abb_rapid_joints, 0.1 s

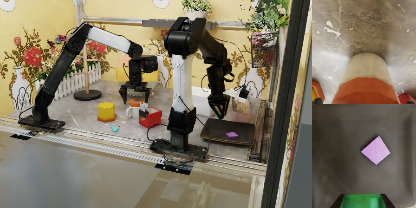R joints -16 85 54 -58 14 78, 225 -414 86, -4 -25 -97, -100 7 2, 43. L joints -50 124 101 -67 0 -62, 272 -10 70, 1 1 -100, 23 -97 -1, 93. Camera -887 -568 528, 87 34 -34, 37 -93 0
T_ROB_R: MoveAbsJ [-16.0,84.8,54.4,-58.2,13.8,77.8], vmax, fine, tool0;
T_ROB_R: g_MoveTo 43.2;
T_ROB_L: MoveAbsJ [-50.1,123.7,100.7,-67.1,-0.2,-62.3], vmax, fine, tool0;
T_ROB_L: g_MoveTo 93.1;

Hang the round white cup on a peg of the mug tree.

T_ROB_R: g_MoveTo 36.1;
T_ROB_L: MoveAbsJ [-52.1,121.2,95.4,-61.5,-5.2,-64.0], vmax, fine, tool0;
T_ROB_L: g_MoveTo 94.2;
